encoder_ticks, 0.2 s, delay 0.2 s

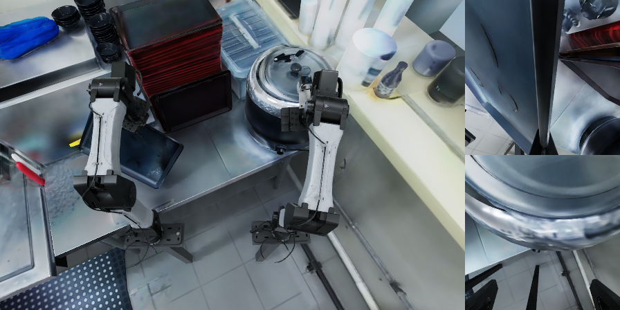R joints -12 76 99 -84 -6 -12, 274 -269 324, 50 1 -87, 3 -100 0, 95. L joints 1 91 103 -87 -1 -62, 316 238 270, 27 3 -96, 85 -47 22, 2. Camera -188 -48 992, 46 -1 -89, -3 -100 0
1914,2908,3171,1096,1979,1911,95,2054,3084,3225,1057,2032,1344,2

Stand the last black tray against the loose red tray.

1914,2908,3171,1096,1979,1911,95,1896,3090,3204,1318,2010,952,0
